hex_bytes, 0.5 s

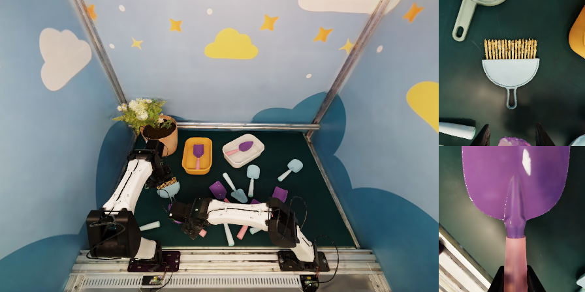R -81 807 235, -16 98 11, 58 0 81, 22. L -233 724 402, 0 98 19, 87 -10 48, 43. Camera 872, 2 76 65, 100 -3 0

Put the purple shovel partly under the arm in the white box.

818A9578379E86258BEB480080080080080080084B
